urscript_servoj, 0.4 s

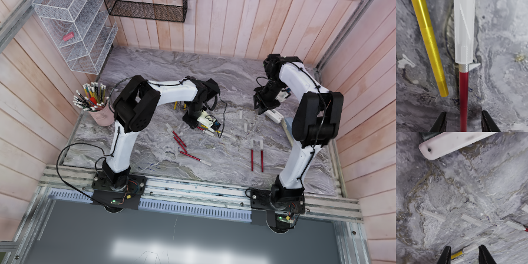R joints 11 111 92 -73 -8 73, 346 -219 101, -7 13 -99, -88 -47 0, 24. L joints -42 120 87 -57 0 72, 291 47 21, 1 1 -100, -91 41 0, 34. Camera -192 -1 850, 47 3 -88, 11 -99 2
servoj([0.1912, 1.9449, 1.6082, -1.2816, -0.1315, 1.2664]) # right
rq_move(190) # right
servoj([-0.7333, 2.1011, 1.5189, -0.9933, -0.0003, 1.2624]) # left
rq_move(163) # left

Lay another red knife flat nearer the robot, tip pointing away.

rq_move(186) # right
servoj([-0.7350, 2.1438, 1.4934, -0.9370, -0.0015, 1.2622]) # left
rq_move(160) # left
